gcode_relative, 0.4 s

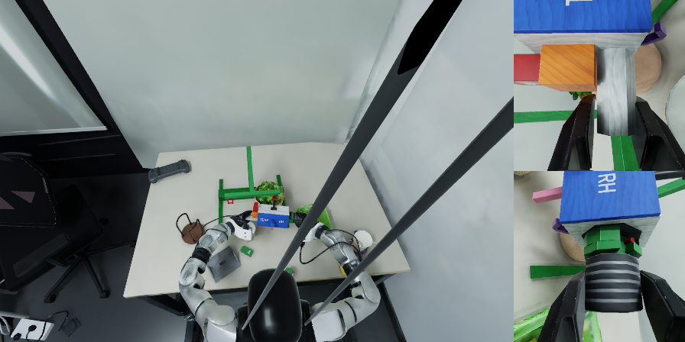R 373 -143 153, 72 61 -34, 49 -10 86, 40. L 410 50 133, 63 -71 -32, -38 8 -92, 24. Camera -59 41 1023, 62 -3 -78, -6 -100 -1

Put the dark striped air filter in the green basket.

T1 G91 G1 X-0.4 Y-0.5 Z0.3 A-2.5 B-14.9 C-0.2 S0.0
T2 G91 G1 X0.0 Y0.0 Z0.0 A0.0 B0.0 C0.0 S0.0
